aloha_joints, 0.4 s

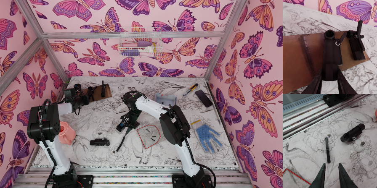R joints 42 126 103 -69 -40 -105, 239 51 87, -47 47 -75, 60 79 12, 26. L joints 9 116 66 10 15 -5, 519 338 44, 76 -16 -63, 0 -97 24, 30. Camera -116 -51 884, 62 0 -78, 0 -100 -1
[0.149, 2.031, 1.144, 0.182, 0.265, -0.086, 0.33, 0.731, 2.191, 1.791, -1.213, -0.705, -1.835, 0.28]

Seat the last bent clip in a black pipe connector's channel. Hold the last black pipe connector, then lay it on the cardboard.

[0.151, 2.082, 1.142, 0.256, 0.249, -0.073, 0.00, 0.759, 2.271, 1.873, -1.322, -0.677, -1.942, 0.29]
